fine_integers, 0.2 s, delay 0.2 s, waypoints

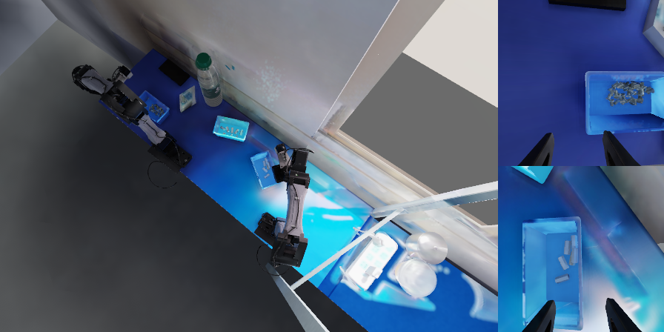R 204 -148 112, 16 45 -88, 83 -55 -13, 50. L 74 598 111, 44 -9 -89, -2 -100 9, 50. Camera -108 -222 1348, 19 14 -97, 60 -80 0
20354,-14793,11178,-24521,-12673,-5117,5032,7439,59811,11071,29640,-7,6965,4958

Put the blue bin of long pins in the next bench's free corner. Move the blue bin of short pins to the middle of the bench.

20365,-14825,11155,-24522,-12685,-5108,4952,7661,58803,10903,29122,45,7153,5021
